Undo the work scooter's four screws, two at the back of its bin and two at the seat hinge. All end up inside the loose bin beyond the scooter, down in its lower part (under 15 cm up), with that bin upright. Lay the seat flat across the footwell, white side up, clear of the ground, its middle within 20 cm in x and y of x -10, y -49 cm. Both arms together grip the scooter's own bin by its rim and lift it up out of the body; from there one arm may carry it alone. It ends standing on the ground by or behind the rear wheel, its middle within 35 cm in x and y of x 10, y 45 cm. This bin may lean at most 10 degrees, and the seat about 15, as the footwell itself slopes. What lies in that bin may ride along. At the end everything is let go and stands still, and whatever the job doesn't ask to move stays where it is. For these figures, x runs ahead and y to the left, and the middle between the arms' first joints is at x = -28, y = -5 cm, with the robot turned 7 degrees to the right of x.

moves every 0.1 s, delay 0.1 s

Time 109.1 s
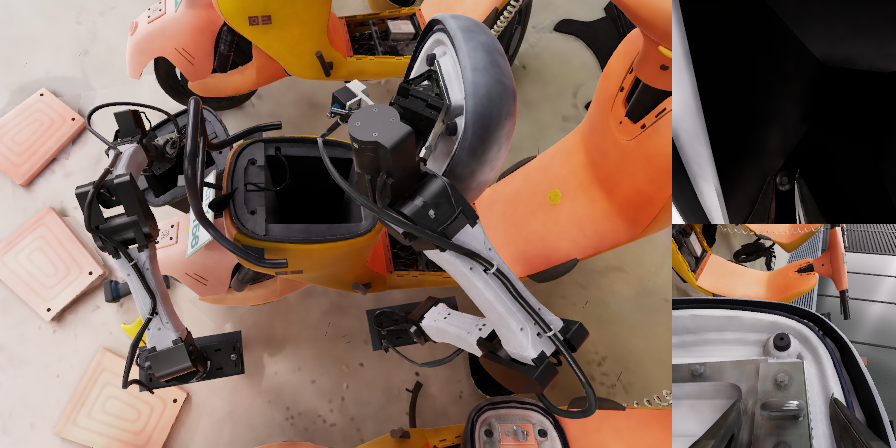C575 R542616335543515589500401517061 L394756368497591542559535428013

R493506505497495498500 L503539493
R494504504498496498500 L501532499
R495503503498497498500 L501526503502501500500
R496502502498498499500 L502523503503502501500
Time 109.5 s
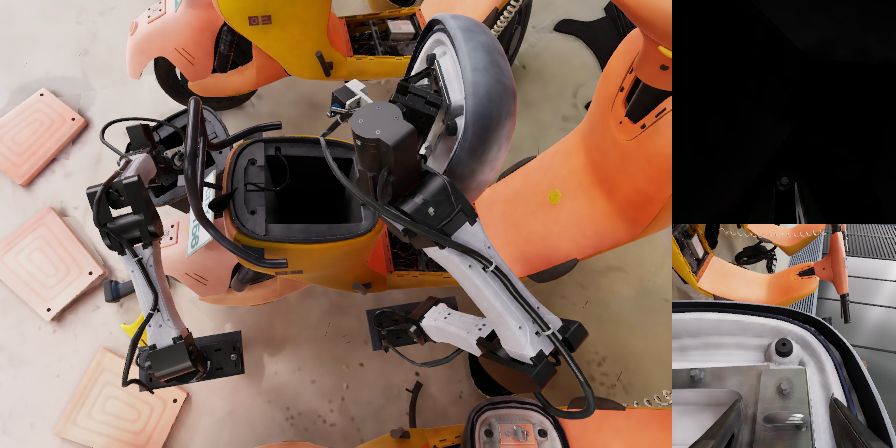C575 R542617336541516590498402518061 L395771365498592539560532426013

R496502502 L502523501502502501500
R496502502 L503524498
R496501502 L503523499500502500500
R497501502 L502520502501501501500
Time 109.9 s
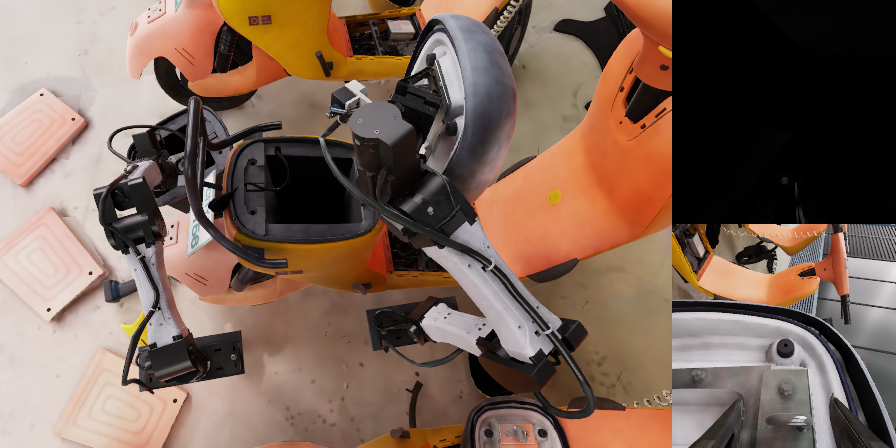C575 R541617336542516590498402519061 L395779364498592540558533426013

R497501502 L501513506
R497501502 L500510506502501501500
R496501502 L499507506
R496501502 L500505505
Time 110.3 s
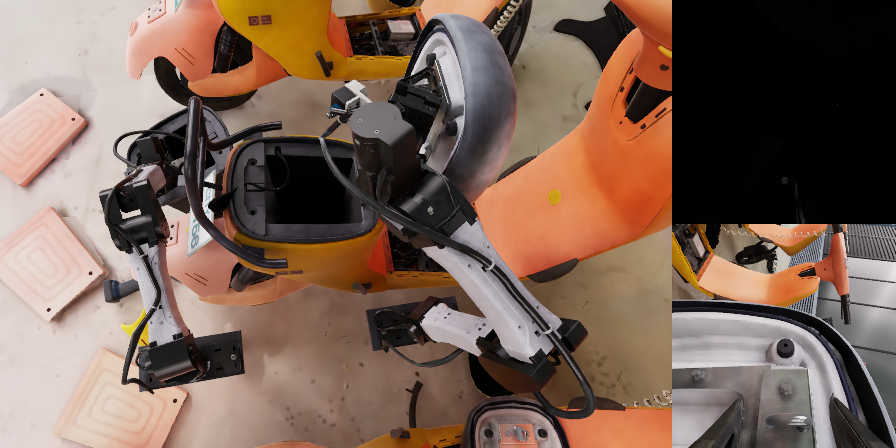C575 R541617336541516590498402519061 L395783365497591541558535426013

R497500502 L500503504
R497500502 L500501504
R497500501 L501500504
R497500501 L501500503
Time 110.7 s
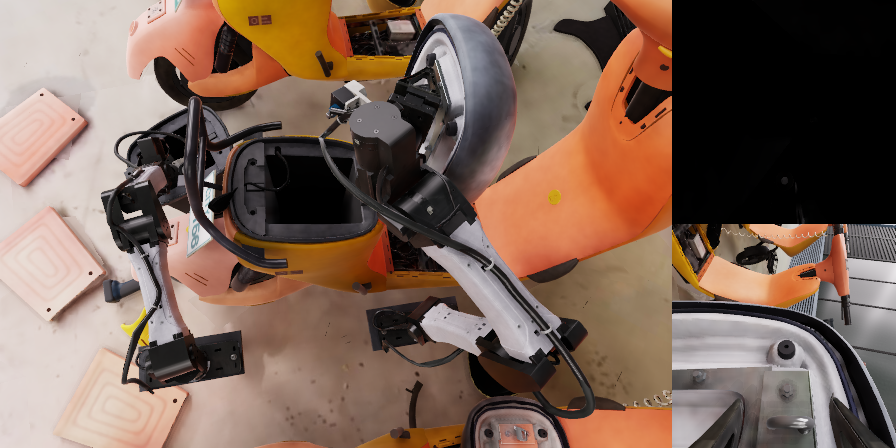C575 R541617336541517590498402519061 L395784366497591542557536426013

R497500501 L501500502
R497500501 L501501501
R497500501 L502501501
R498499501 L502501501
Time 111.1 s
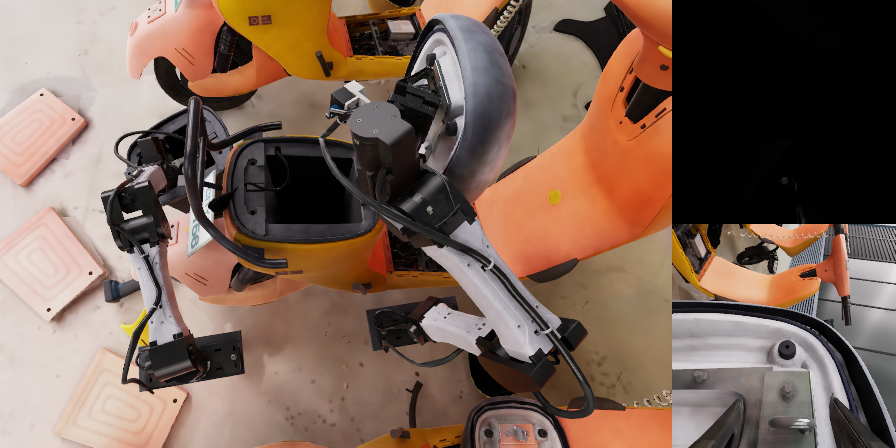C575 R541618336541517590497402520061 L394784366497591542557536426013

R498498501 L502501501
R499497500
R499497500
R500497500
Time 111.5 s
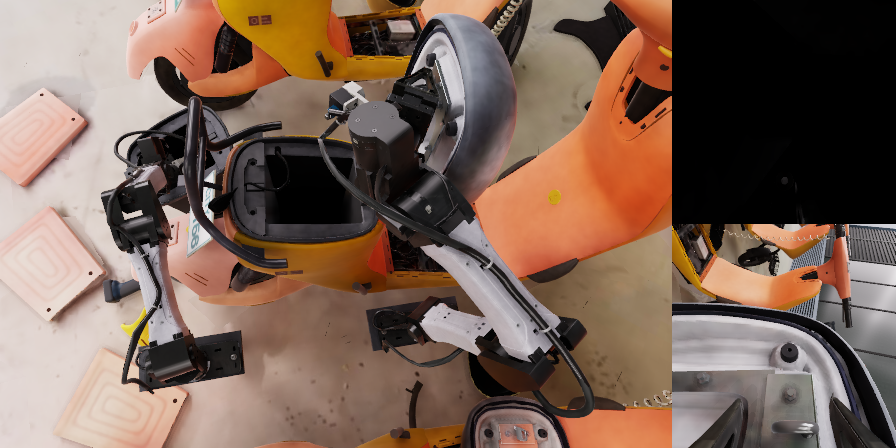C575 R541618336540517590497402520061 L395784366497591542557536426013

R500496500
R500496500
R500496500
R500496500
R500496500
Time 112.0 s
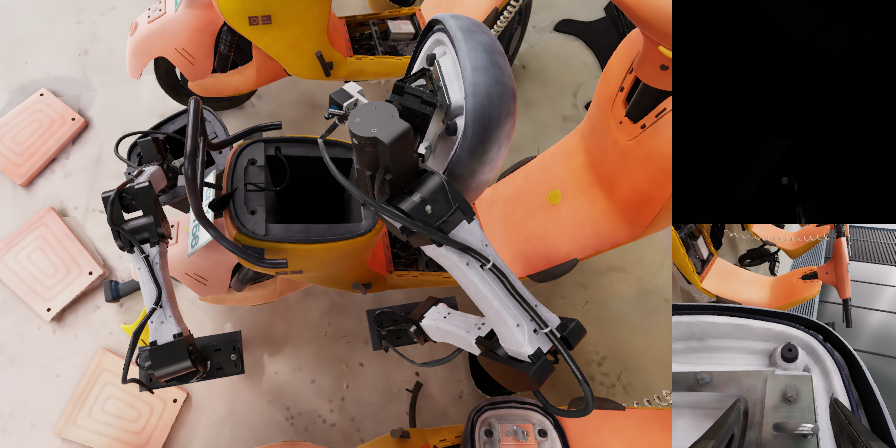C575 R541618337540518590497402521061 L394784366497591542557536426013

R500496500
R500496500
R500497499
hold
hold
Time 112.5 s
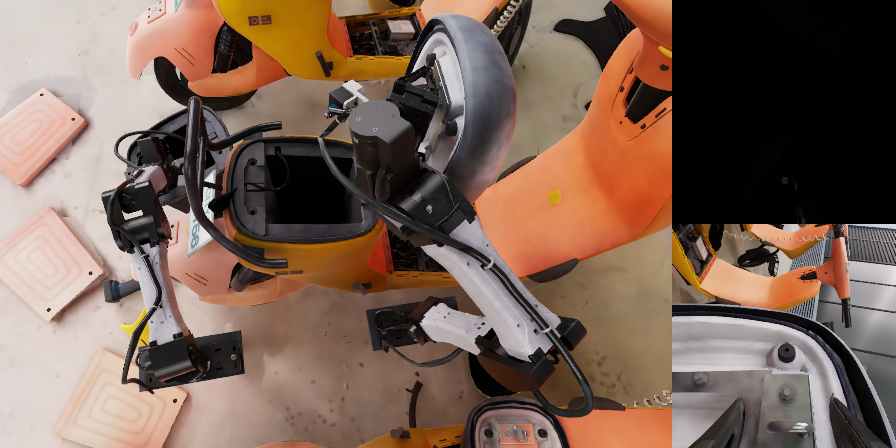C575 R541617337540517590497402520061 L394784366497591542557536426013

hold
R500499500501500500460 L500500500501500501515
R500499500501500500460 L500500500501500501515
R500499500500500500461 L500501498500500500509
R500500500500500500472 L501502495
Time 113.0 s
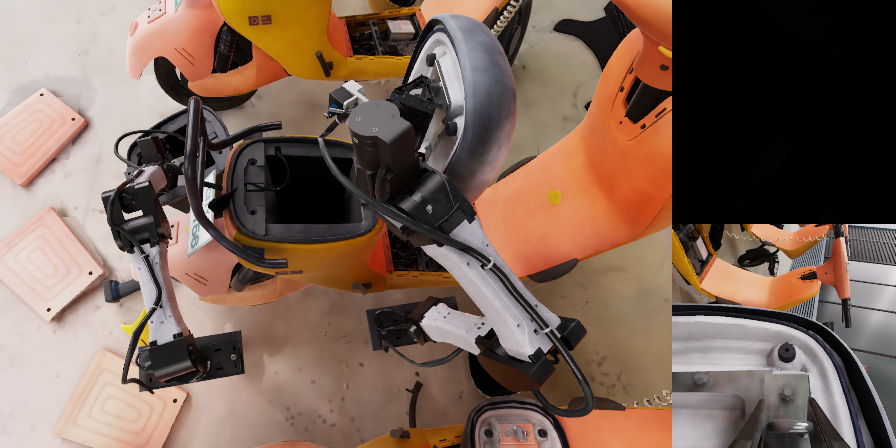C575 R541617337540517590497402520028 L394783367496590543557538427026

R500499500501500500473 L501502496
R500499500501500500473 L501502496
R506494498502501502490 L501492496
R512487497504502504490 L502483495498500499500
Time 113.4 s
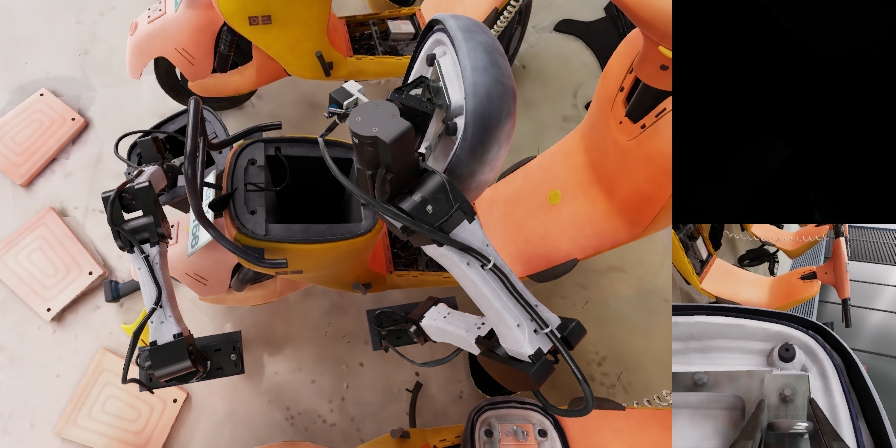C575 R541617337540517590497402520028 L394783367496590543557538427026

R518483496505503507490 L502474495
R525479495505504510490 L500461500499499498500
R529479495505504511490 L496448510
R532479496506505513490 L495442514504498499500
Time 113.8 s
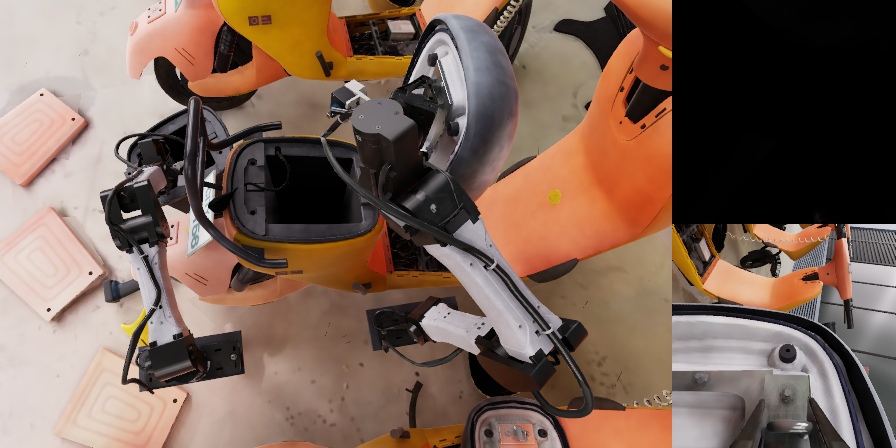C575 R542617337539519590499402522028 L395783363498592538558532425026

R533482497506505513490 L496444512503498499500
R527486500505504510490 L498448507502497499500
R523488501503504508490 L499449505502498499500
R521490503502503507490 L499445504
